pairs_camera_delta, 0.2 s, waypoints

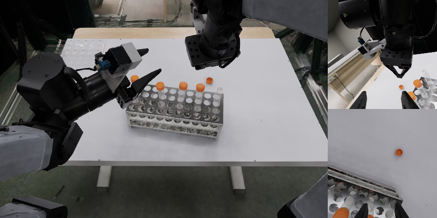R 99 -109 556, -1 24 97, 97 -22 6, 34. L -29 -91 456, 81 -50 30, 53 85 -3, 45. Camera 549, 0 -59 -81

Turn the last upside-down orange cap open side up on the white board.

R: position x=+10 y=-4 z=+26 rotation rx=-8.2 ry=-4.9 rz=-12.5 grip=+1 | L: position x=+9 y=+5 z=-7 rotation rx=+0.1 ry=+5.2 rz=+11.1 grip=-4
